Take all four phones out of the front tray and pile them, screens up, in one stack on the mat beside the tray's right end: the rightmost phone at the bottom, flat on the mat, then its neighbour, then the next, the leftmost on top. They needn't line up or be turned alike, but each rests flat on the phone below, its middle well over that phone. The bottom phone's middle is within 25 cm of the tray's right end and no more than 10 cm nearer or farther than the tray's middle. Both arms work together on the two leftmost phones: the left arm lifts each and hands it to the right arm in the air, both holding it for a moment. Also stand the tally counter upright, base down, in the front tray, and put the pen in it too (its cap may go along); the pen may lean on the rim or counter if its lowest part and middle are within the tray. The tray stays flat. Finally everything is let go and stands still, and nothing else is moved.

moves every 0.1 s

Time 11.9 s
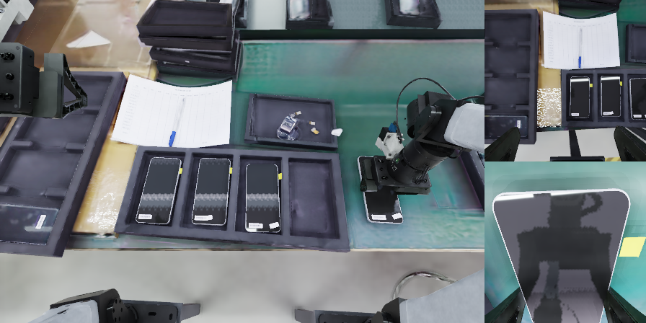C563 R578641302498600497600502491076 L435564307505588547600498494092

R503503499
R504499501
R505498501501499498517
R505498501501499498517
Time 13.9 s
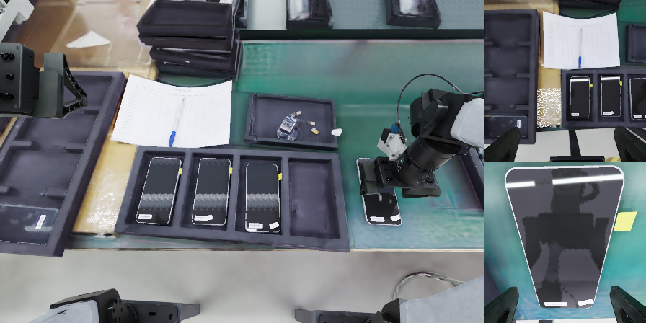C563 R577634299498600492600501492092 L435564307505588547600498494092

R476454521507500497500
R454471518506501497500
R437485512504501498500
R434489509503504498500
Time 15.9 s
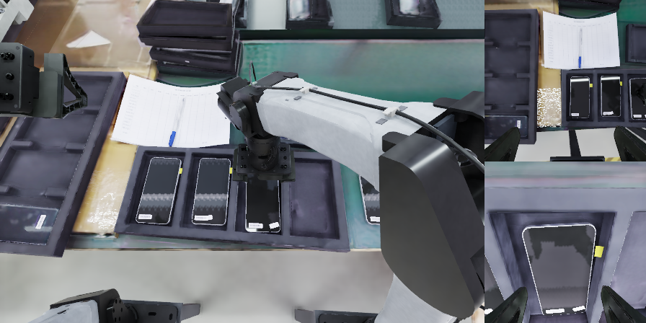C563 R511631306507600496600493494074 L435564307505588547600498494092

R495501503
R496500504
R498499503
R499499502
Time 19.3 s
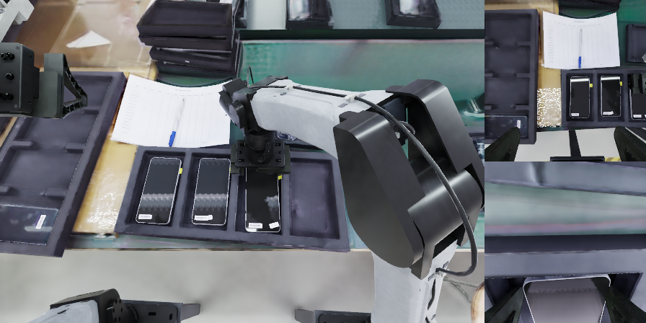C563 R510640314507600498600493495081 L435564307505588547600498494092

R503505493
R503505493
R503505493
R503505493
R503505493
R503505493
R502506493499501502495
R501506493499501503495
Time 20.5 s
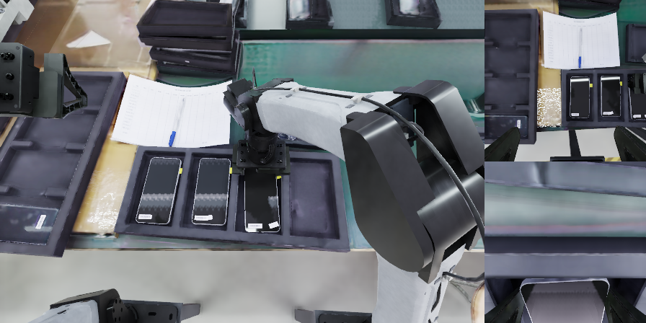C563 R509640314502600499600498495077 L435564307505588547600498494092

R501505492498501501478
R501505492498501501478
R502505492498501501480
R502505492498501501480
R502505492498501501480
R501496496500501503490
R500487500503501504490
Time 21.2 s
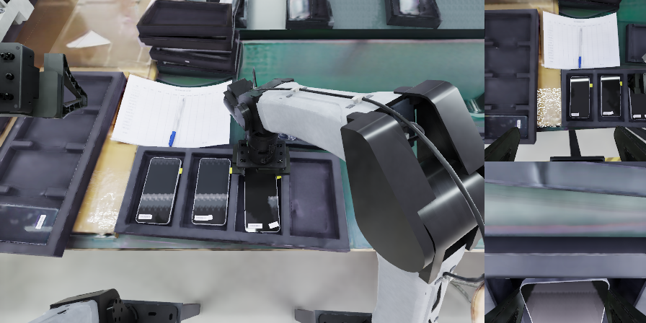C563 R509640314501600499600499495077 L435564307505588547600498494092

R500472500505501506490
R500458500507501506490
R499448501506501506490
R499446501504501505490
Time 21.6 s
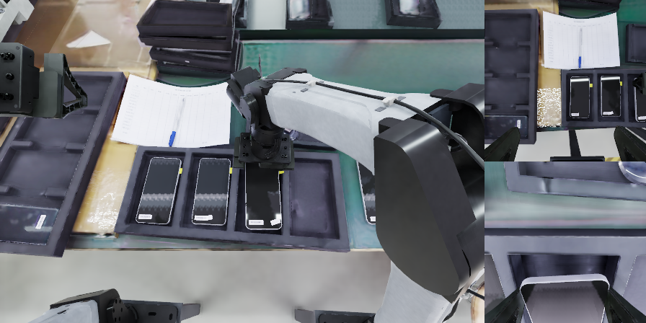C563 R510632314499600502600501494077 L435564307505588547600498494092

R516457506503501504490
R534466509503500504490
R552477507502500503490
R558486503502498502490
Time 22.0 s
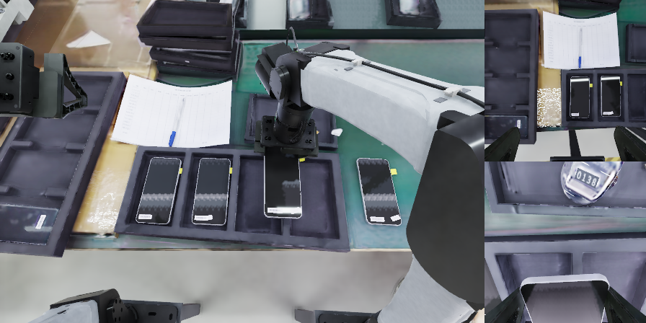C563 R521625318499600504599502490077 L435564307505588547600498494092

R560496496499497501490 L509514499497500500500
R558500495499495501490 L519528499493500499500
R557500496500495501490 L529542498489500499500
R557499496500495501490 L532548498488498500500
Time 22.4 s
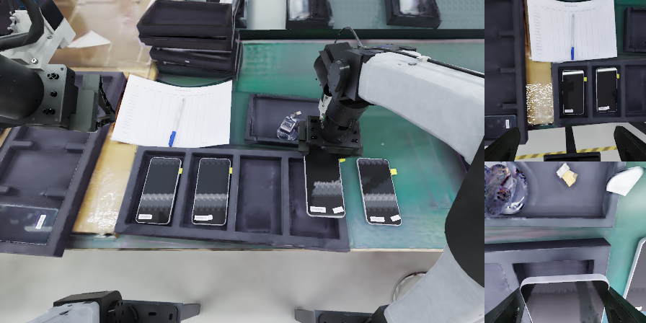C563 R546627319500600501599500488076 L443574307508592538599496490092

R557499497500495501490 L533551498488497500500
R557499497500494501490 L533553497487496500500
R557502497500494501490 L533555498486496500500
R556504497499494500490 L533557498486496500500
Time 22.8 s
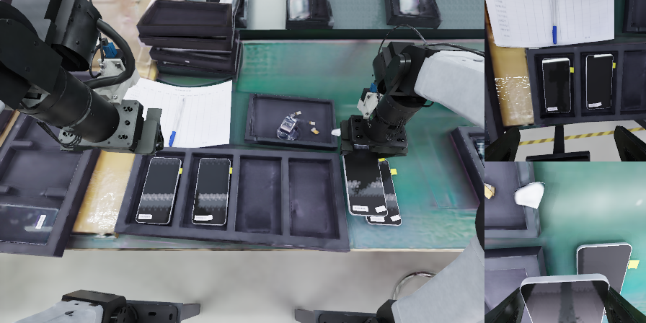C563 R567627319501600501599499487076 L455592306509597524599494489092

R545512498499494500490 L534557498486496500500
R534518500499494501490 L534556497485496500500
R515522502500495501490 L535556497485496500500
R502524499499496501490 L536556497485496500500
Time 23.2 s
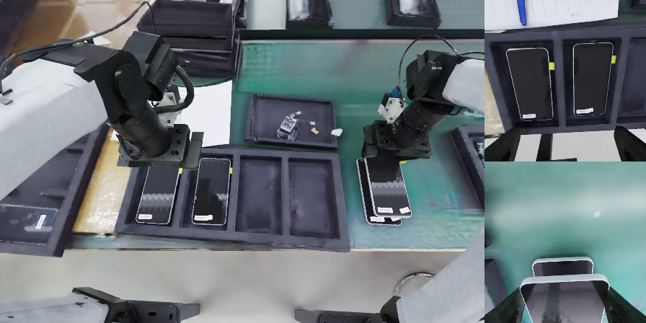C563 R579632320501600502599499489076 L466608306508599510599493490092

R493522495498497502490 L533553495487497499481
R489520490496498502490 L530549495490497499481
R490513491497498502490 L524541494493497499490
R492507493498499502490 L520535494496497499500
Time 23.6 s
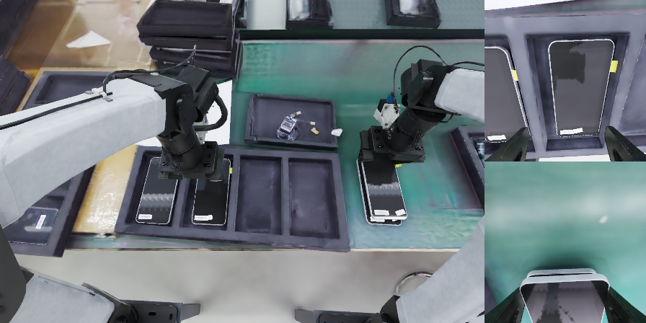C563 R579637320501600502600499491076 L476626306507600500599493492074

R493505493498499502517 L512522495497498499500
R493505493498499502517 L506512495497498499500
R493505493498499502513 L504506497
R493504493498499502500 L504505497
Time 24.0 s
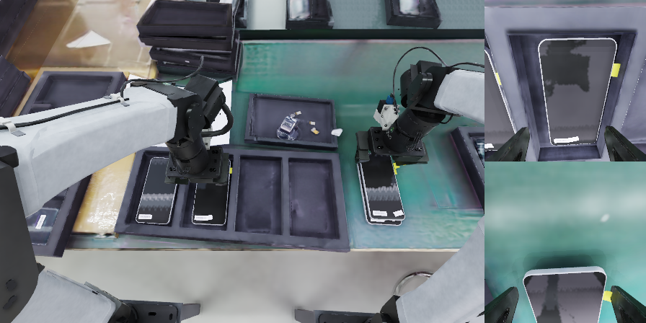C563 R579638319501600501600499491092 L477629305507600499600493494074

R493503495 L504505497
R494501497 L503505497
R499501498 L503504497
R505501498 L502502498
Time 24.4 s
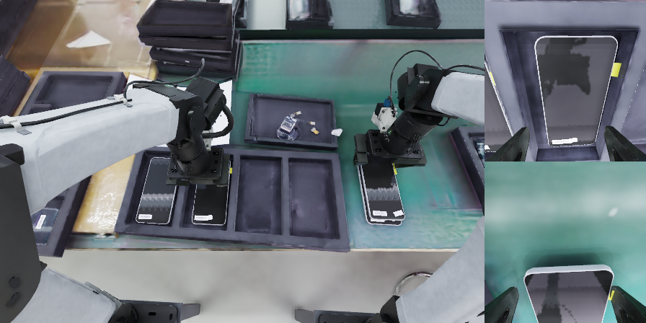C563 R578639318501600500600499492092 L478630305507600498600493494074

R505500499
R503500499
R503500499
R503500500
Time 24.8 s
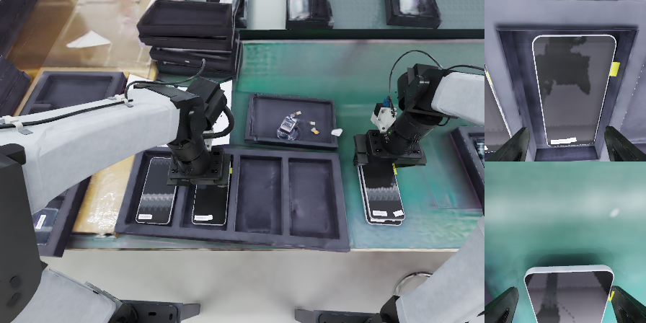C563 R578639318501600500600499493092 L478630304508600497600492494074

R503500500
R503500500
R503500500
R502500500
hold
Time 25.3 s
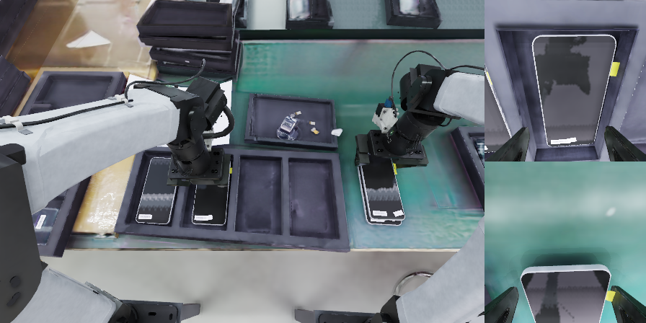C563 R579639318500600500600500492092 L478630304508600497600492494074

hold
hold
L502502509
L504505518
L506506527501501500500
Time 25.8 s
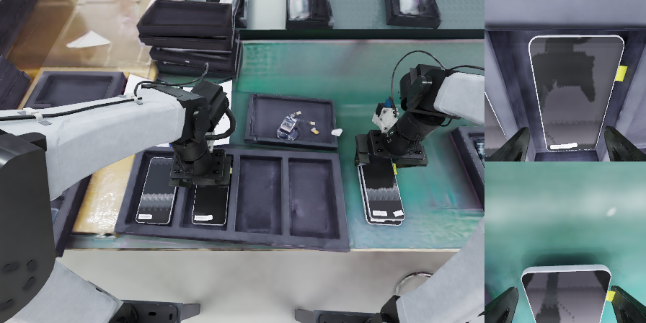C563 R579639318500600500600500492092 L479633305506600494600494494074

L508502533503502499500
L506503528504502498500
L504506521504501498500
L500503514503501499500
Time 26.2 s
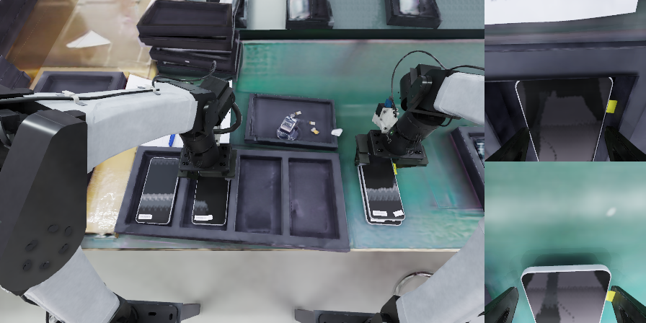C563 R579639318500600500600500492092 L481636311507600496600493493074

L499499510
L499496509
L499496509
L499496509
L499496509
L499497508
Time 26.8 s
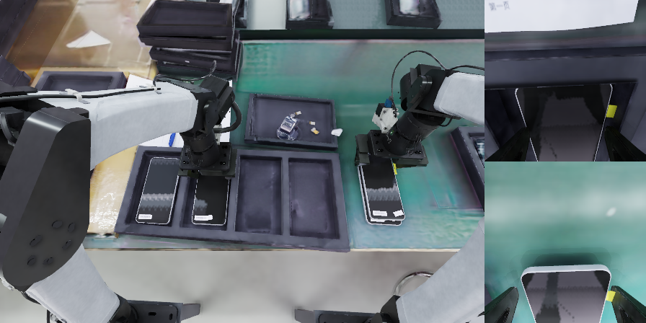C563 R579639318500600500600500492092 L481637312507600496599493492074

L499497506
L500497504
L500498502
hold
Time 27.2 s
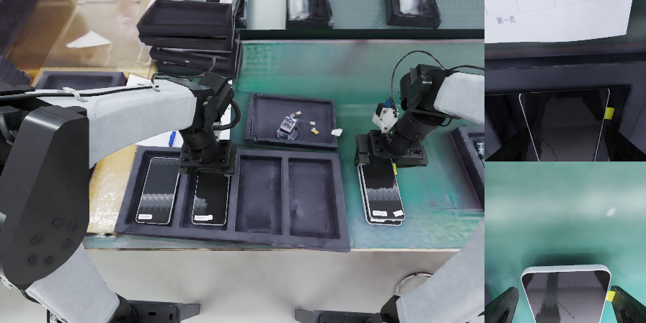C563 R579639318500600500600500492092 L481636313508600497599492492074

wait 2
L499500500500499500508
L499500500500499500508
L499502500
L500503499
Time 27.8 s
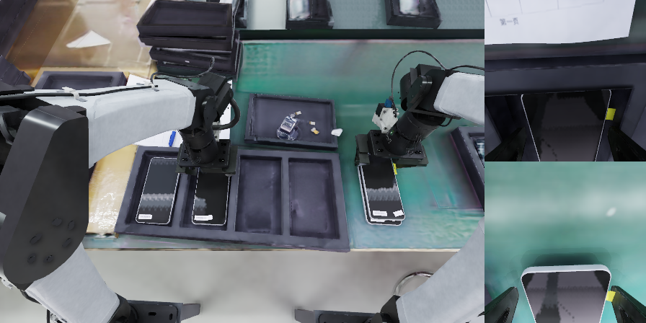C563 R579639318500600500600500492092 L481636314508600498599492492080

L500506499
L499508498
L499511497
L499513495
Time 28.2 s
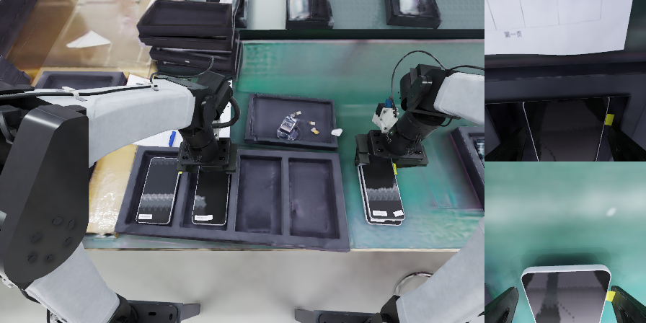C563 R579639318500600500600500492092 L481636315508600500599492492080

L498515492497500501500
L498515489497500502500
L498513488496500502500
L497511488496500502500
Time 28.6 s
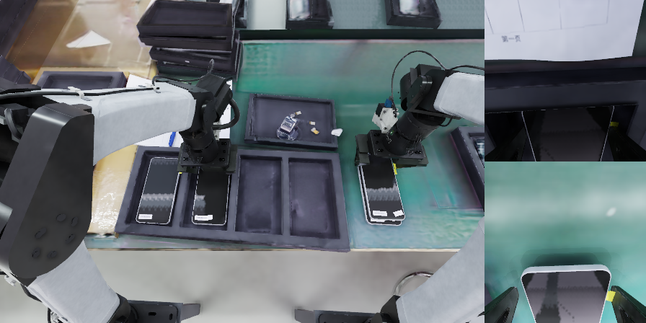C563 R579639318500600500600500492092 L481638316508600501599492492080

L498509489496500502500
L498509489496500502500
L498508489496500502500
L498508490497500502500
L498506491497500501500
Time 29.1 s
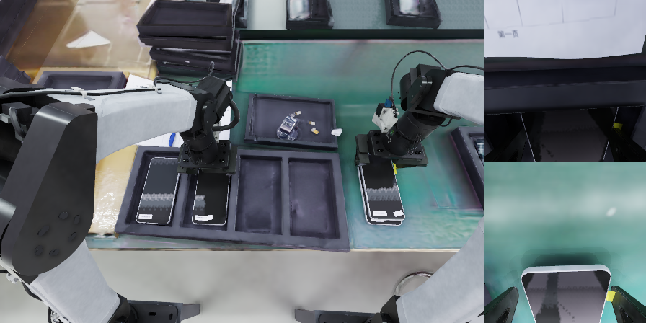C563 R579639318500600500600500492092 L481639315508600500599492492080

L498506492
L498506492
L497506492498500503495
L496506492498500506495
L496506492498500508500
L496506493498500509500
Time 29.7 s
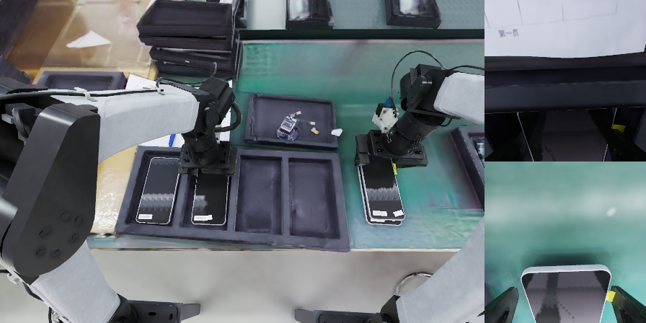C563 R579639318500600500600500492092 L480639315504600501600496492077

L496506494498499506500
L497505495497499504500
L497505495497499503479
L497505495497499503479
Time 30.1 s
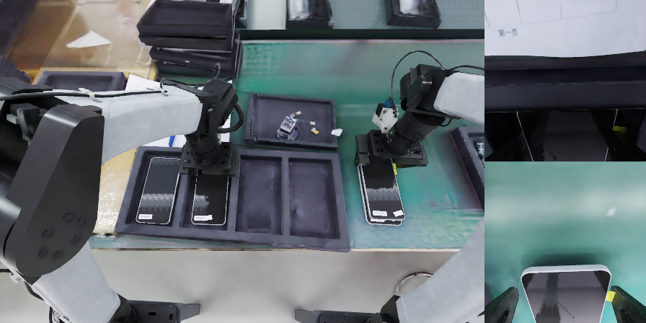C563 R579639318500600500600500492092 L480639315503600501600498492076

L497505495497499503480
L497505495497499503480
L497505495497499503480
R501487501 L499495497500499502490
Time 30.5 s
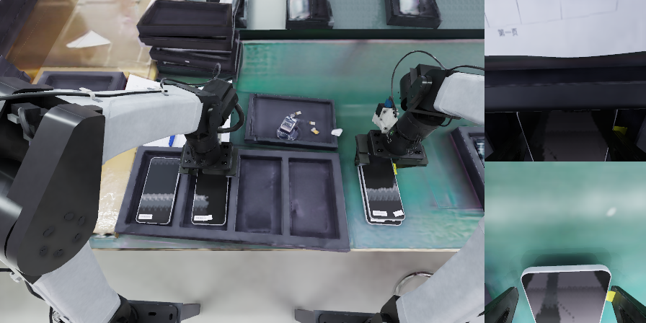C563 R579639318500600500600500492092 L480639315502600501600498492076

R501473502 L501486498503499500490
R499458506 L501472499505499499490
R498447509503500499500 L501457499508500498490
R487453511503511501500 L505445507509500497490
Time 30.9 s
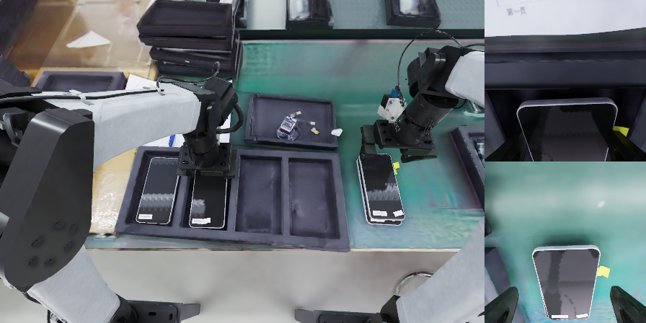C563 R579629318499600495600501491092 L480635312501600499600499493076

R477462511502523502500 L509438516510500497490
R465473509500533504500 L513450521508488497490
R456480508498538506500 L515461524509475497490
R453484507497542507500 L514473521507464498490
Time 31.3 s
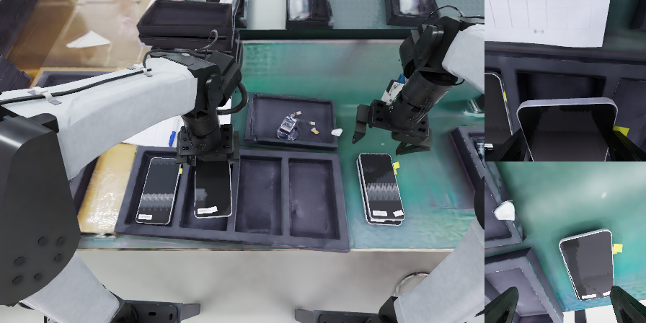C563 R570621320495600494593503464092 L482624316502600502600498506076

R453488506496544508500 L512481519504458499490
R453491505494545509500 L512488518502455499490
R452492504493545509500 L513490519502453499490
R452491504492545509500 L514490520503452498490
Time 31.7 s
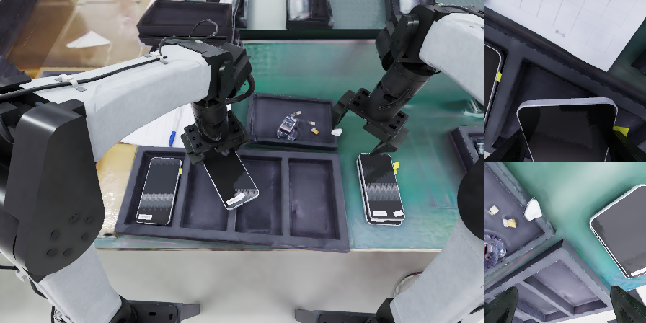C563 R557618322485599494570506429092 L485624319500600500588500548076

R451490503492545509500 L515489520504452498490
R451490503492545509500 L514489519503452499490
R452490503491545509500 L515489518503452499490
R452489503491545509500 L515490519503452498490
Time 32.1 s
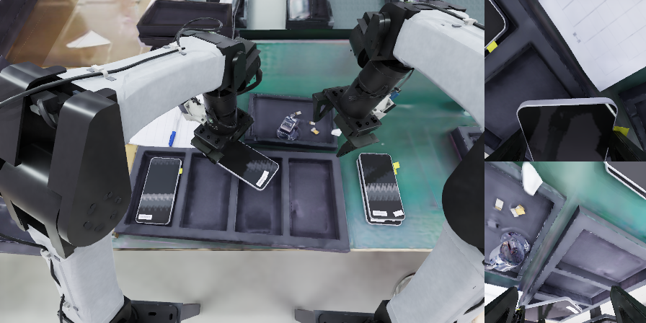C563 R542616323475597494535504406092 L488625324498600498557502582076

R452488505492545509500 L515490519503452498490
R454491503493539508500 L514490517503457498490
R457493500494534507500 L514489515503462498490
R461499497495523505500 L511488510503474497490
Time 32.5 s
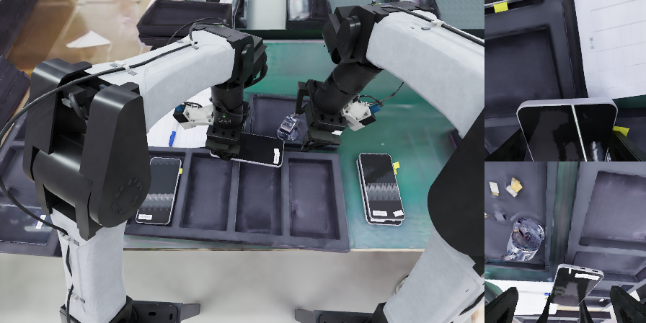C563 R529615327467595501500501400092 L490626327497600497518504598076

R464504492495515503500 L510488508503485497490
R476503490496508502500 L508487506503493497490
R487502490496505501500 L508487506503497497490
R495501491497504501500 L508487505503499497490
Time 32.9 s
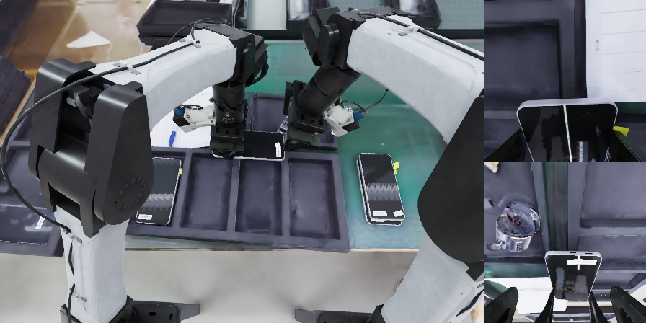C563 R522616327466594502492499400092 L491625328497600497509503600076

R497501492498502500500 L508488505503500497490
R497501492 L506490504503500497490
R497501492 L504493502
R497499493 L502494501
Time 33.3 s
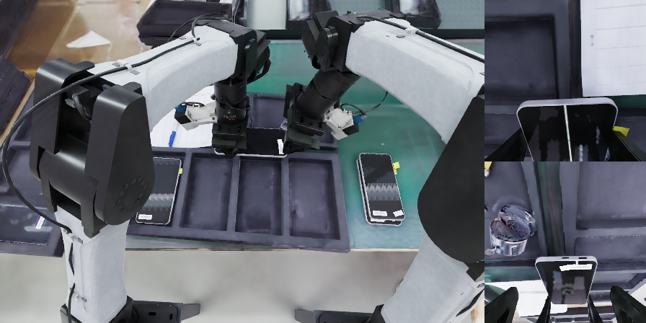C563 R522617325466594500490497401092 L492624329498600499509502600076

R497497495 L501494502
R498496498 L501494501
R499494500 L501495501
R500495500 L500495501
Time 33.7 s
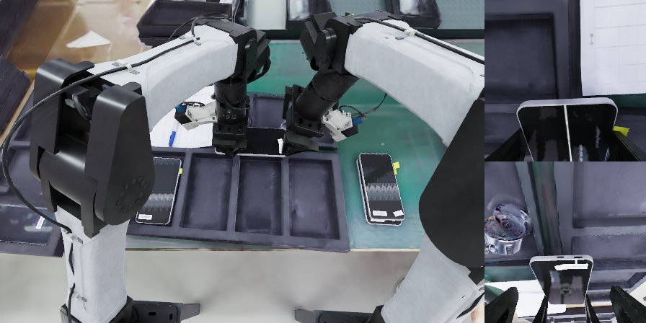C563 R521617325466594501490497401092 L492624329498600499509502600076

R500497500 L500495501
L500495501
L500495501
L500496501
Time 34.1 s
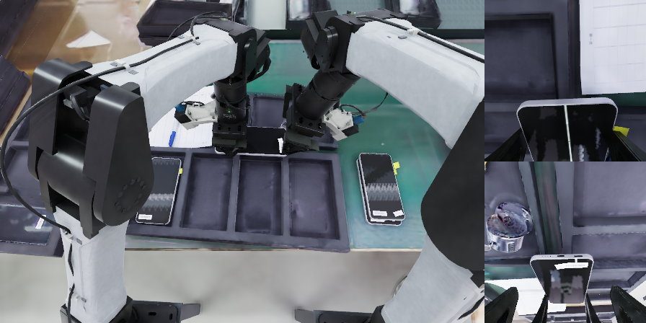C563 R521616325466594501490498401092 L492623329499600499509501600076

L500498501
hold
hold
hold
R496509502500498500500
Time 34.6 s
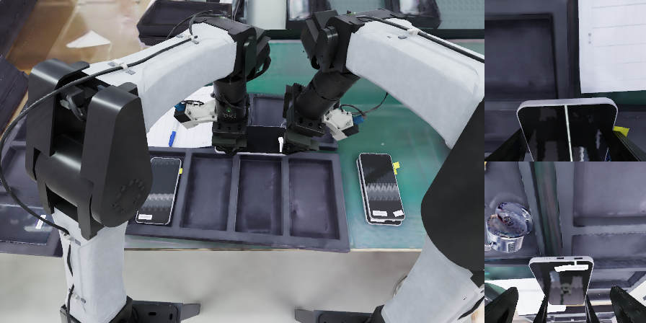C563 R521616325466594501490498401092 L492623329499600500509500600076

R492518504500496500500
R491524503499496500500
R492531500497497499500
R495529498496498499500
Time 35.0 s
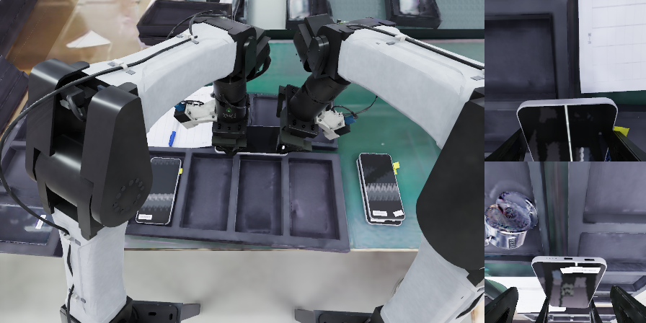C563 R518619327465593504493501400092 L492623329499600500509500600076

R498523496495499499500
R500515498496500499500
R501513499496500499500
R501513499497500499500
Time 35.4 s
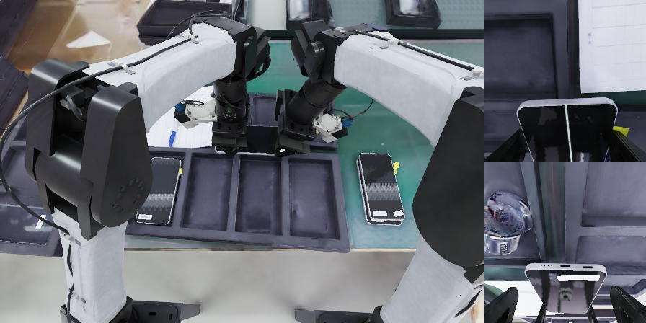C563 R518621326465594503493500400092 L492623329499600500509500600076

R501513499497500499500
R501511499497500499500
R501508499
R501504500
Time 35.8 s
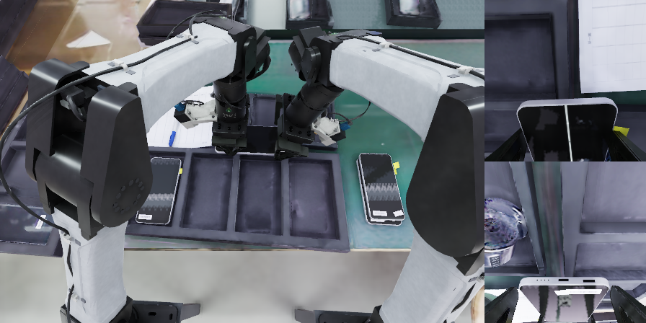C563 R518624326465594500493498400092 L492623329499600500509500600076

hold
hold
hold
R500499500500500500463
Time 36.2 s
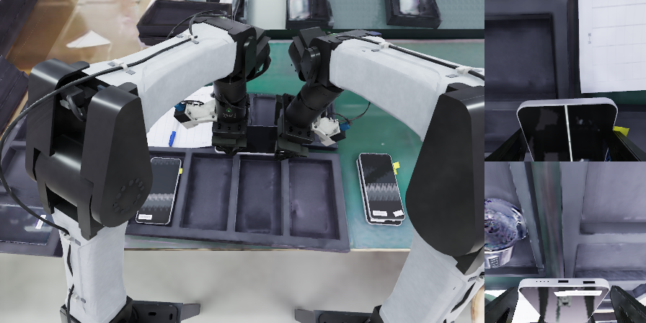C563 R518624326466594500493498400084 L492623329499600500509500600076

R500499500500500500463
R500499501500500500480
R500499500500500500480
R500499501500500500480
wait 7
L500500499500500500517
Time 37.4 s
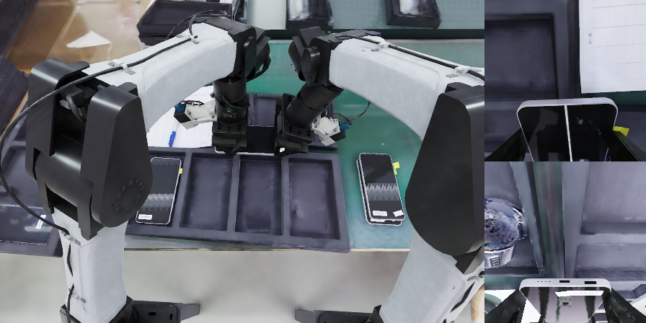C563 R518624326466594500493498400076 L492623329499600500508501600077

L500500500500500500517
L500500499500500500513
R500496502
R499495502
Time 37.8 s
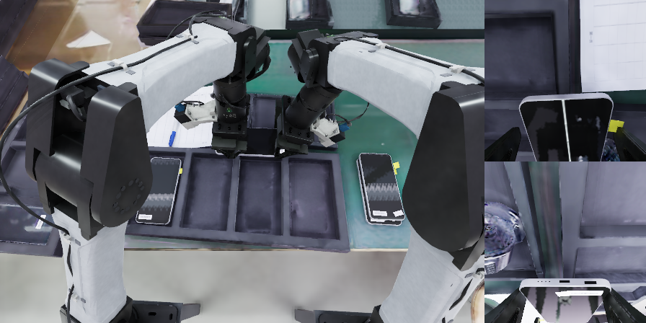C563 R518625326466594499493496400076 L493623329500600499508501600091

R499495502
R500495501 L500488501
R500495501 L500477504
R511496499502491501490 L495474504501507500500
R523497497502483500490 L489481502501514500500
